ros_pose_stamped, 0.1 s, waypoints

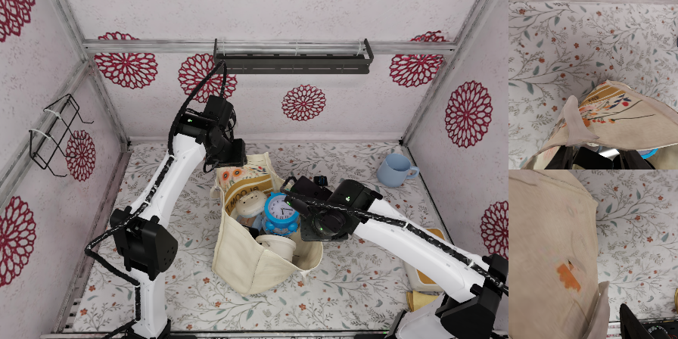R 230 -105 223, 37 -7 -93, -5 -100 6, 45. L 431 103 254, 37 -34 -86, -19 -94 29, 45. Camera -128 62 891, 64 -1 -77, -1 -100 0
right_pose: {position: {x: 0.2297, y: -0.1051, z: 0.2226}, orientation: {x: 0.982, y: -0.017, z: 0.187, w: 0.034}}
right_gripper: {position: 0.0450}
left_pose: {position: {x: 0.4305, y: 0.1030, z: 0.2543}, orientation: {x: 0.963, y: -0.065, z: 0.205, w: 0.164}}
left_gripper: {position: 0.0446}

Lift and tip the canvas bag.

right_pose: {position: {x: 0.2168, y: -0.0822, z: 0.2853}, orientation: {x: 0.968, y: 0.113, z: 0.218, w: -0.054}}
right_gripper: {position: 0.0526}
left_pose: {position: {x: 0.4341, y: 0.1191, z: 0.3131}, orientation: {x: 0.923, y: -0.226, z: 0.290, w: 0.110}}
left_gripper: {position: 0.0413}
